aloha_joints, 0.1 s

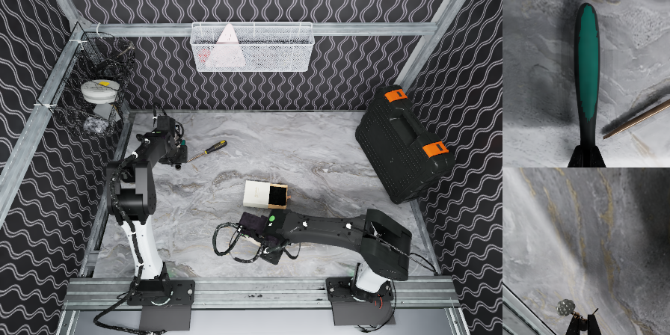R joints 67 99 64 -56 1 5, 112 -38 52, 0 -2 -100, 89 -46 1, 7. L joints 0 121 87 -36 1 1, 475 304 38, 34 -2 -94, -2 -100 1, 8. Camera -109 36 947, 51 -1 -86, -2 -100 0
[0.004, 2.112, 1.524, -0.637, 0.023, 0.018, 0.09, 1.176, 1.720, 1.108, -0.976, 0.010, 0.091, 0.07]

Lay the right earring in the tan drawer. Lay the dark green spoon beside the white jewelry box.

[-0.135, 1.871, 1.268, -0.561, -0.044, -0.118, 0.00, 0.980, 1.742, 1.290, -1.135, 0.001, 0.292, 0.02]
